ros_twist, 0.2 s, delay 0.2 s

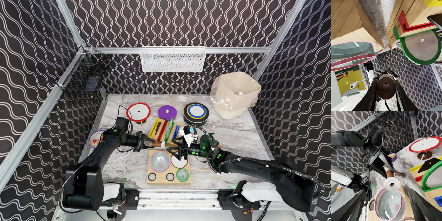R 201 36 196, 27 95 -16, 82 -32 -48, 78. L 227 136 155, 7 -88 -47, 94 -9 32, 29. Camera -130 56 870, 63 1 -77, 1 -100 -1

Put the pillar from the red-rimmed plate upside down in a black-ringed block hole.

right_twist: {linear: {x: 0.000, y: 0.000, z: 0.000}, angular: {x: 0.00, y: 0.00, z: 0.00}}
right_gripper: {position: 0.080}
left_twist: {linear: {x: 0.001, y: 0.001, z: 0.002}, angular: {x: -0.01, y: 0.00, z: -0.02}}
left_gripper: {position: 0.000}
